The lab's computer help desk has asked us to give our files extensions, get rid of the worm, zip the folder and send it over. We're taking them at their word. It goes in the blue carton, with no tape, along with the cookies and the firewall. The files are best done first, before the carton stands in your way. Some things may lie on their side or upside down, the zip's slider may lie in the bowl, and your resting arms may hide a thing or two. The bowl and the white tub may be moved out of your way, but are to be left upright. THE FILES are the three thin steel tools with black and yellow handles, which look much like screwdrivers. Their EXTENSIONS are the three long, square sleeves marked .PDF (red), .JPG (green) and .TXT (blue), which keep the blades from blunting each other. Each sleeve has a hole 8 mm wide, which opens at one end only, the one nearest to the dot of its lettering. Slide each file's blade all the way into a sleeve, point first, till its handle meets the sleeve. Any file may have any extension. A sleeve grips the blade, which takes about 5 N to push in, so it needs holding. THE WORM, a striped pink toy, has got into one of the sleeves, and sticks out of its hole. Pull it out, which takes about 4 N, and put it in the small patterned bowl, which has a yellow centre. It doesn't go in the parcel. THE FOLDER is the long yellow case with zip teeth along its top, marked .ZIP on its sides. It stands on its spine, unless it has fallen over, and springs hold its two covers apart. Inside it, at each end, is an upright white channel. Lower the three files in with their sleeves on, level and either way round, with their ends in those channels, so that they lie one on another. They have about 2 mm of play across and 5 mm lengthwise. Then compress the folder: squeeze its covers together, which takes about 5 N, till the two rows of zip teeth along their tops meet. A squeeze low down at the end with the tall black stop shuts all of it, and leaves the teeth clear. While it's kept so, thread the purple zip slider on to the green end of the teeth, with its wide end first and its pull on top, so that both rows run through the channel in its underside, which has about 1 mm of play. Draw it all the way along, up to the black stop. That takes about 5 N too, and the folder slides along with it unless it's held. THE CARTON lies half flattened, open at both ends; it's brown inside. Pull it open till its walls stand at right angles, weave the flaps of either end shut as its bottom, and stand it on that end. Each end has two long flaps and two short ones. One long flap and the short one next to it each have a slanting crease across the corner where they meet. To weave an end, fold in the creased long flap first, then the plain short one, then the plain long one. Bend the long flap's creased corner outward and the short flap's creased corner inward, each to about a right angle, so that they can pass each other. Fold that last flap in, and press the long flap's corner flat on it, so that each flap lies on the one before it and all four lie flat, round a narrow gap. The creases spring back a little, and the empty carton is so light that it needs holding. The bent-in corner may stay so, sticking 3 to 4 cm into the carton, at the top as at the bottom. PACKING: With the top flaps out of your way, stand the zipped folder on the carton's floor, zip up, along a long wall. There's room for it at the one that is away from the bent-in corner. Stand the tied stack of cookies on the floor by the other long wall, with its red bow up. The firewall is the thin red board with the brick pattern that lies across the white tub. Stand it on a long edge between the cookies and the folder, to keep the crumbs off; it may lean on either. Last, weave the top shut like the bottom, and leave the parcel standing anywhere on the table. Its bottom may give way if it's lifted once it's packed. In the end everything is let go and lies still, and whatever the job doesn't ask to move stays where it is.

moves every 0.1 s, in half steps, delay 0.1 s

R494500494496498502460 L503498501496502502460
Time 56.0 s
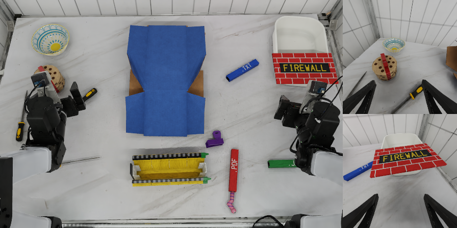C566 R589704351517551584598500480093 L415697355483537591597493521094

R487500489493498504460 L503496501491504505460
R472498472483494511468 L508490503482508509468
R456492460477490517487 L511478508476514515487
R440492446469488523494 L518470509466520520494
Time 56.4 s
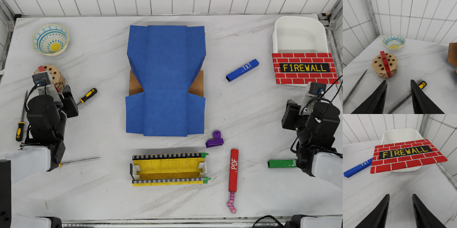C566 R587704348516555582598501480045 L415697355483542589598496520045

R429498438461486530500 L522478504454524524500
R422506430454486529500 L528496497440532527500
R420510422449488527500 L530512489430536530500
R419514416442488524500 L532528479423540529500
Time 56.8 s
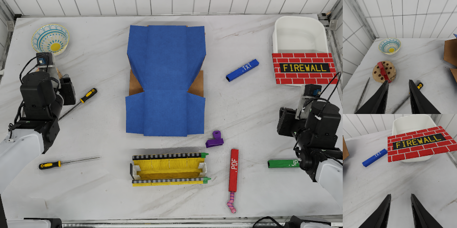C566 R578701340504568573599509487042 L417688359487554583599508510042

R422512412441492522500 L532540474418544530500
R424508407441494517500 L532554470416546529500
R424506402439496514500 L531552465418548525500
R427502401440498507500 L530546462423548521500
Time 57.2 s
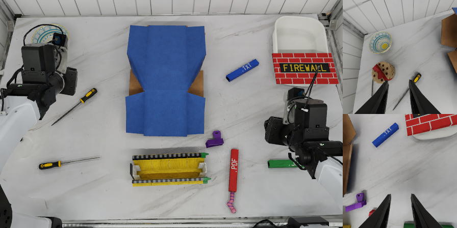C566 R565702329493584553599514491042 L420686362492576565597522487042

R432498402442502501500 L530536462425546517500
R436500400441504495500 L528536463428546513500
R440502398440506489500 L529540460430546512500
R446500402443508482500 L527548456434544508500
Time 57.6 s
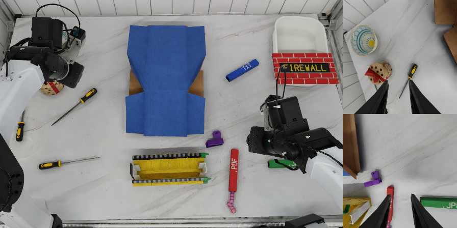C566 R551700316488595529599514493042 L424687365495591541589522461042

R453496407450510479500 L524552456437542504500
R466494418458512477500 L521548457445536502500
R477492431465512478500 L518540461451532501500
R490492451475512482500 L518530461460526501500
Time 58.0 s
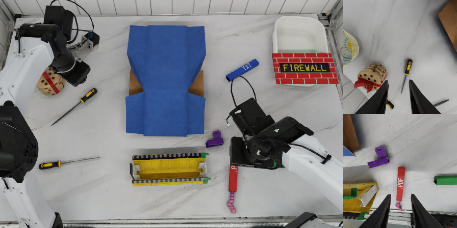C566 R540700303495600506600505493042 L426693365497598518580513442042

R499492464481510485500 L516520467468520499500
R506494477487508489500 L513516468472516499500
R507494483493506490500 L510516472474514498500
R508494489494504492500 L509514475478510498500
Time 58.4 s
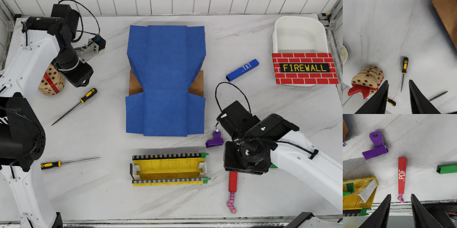C566 R538700299500600497599499489042 L427695364497600508575507434042

R505492493496502493500 L509514475483508498500
R506492494497502495500 L508512476486506499500
R506492494 L509510479487504498500
R506492494 L508510480487504498500
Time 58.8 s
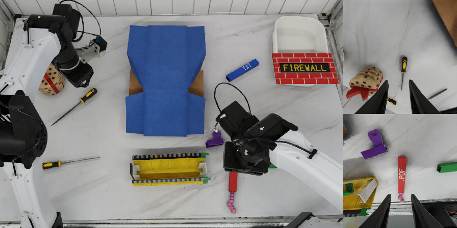C566 R538700299501600497599499488042 L428696364497600505573505432042

R506492494 L508510480487504498500
R506492494 L508510480487504498500
R504494495 L508510480487504498500
R504496498 L508510480487504498500
L508508485490504498500
